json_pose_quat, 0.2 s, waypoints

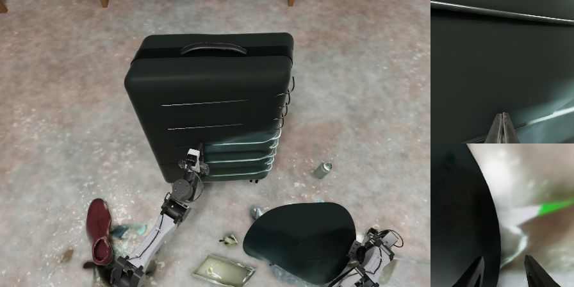R 217 -577 34, 9 -3 -100, -55 -83 -2, 47. L 528 52 423, 94 -27 19, -27 -96 -1, 3. Camera 16 -13 1436, 46 1 -89, 0 -100 -1
{"right": {"position": [0.217, -0.577, 0.034], "rotation": [0.004, 0.957, -0.287, 0.048], "gripper": 0.047}, "left": {"position": [0.528, 0.052, 0.423], "rotation": [0.104, 0.628, -0.091, 0.765], "gripper": 0.003}}

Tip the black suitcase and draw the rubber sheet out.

{"right": {"position": [0.217, -0.577, 0.084], "rotation": [0.014, 0.958, -0.275, 0.079], "gripper": 0.065}, "left": {"position": [0.468, 0.062, 0.453], "rotation": [0.108, 0.599, -0.083, 0.789], "gripper": 0.020}}
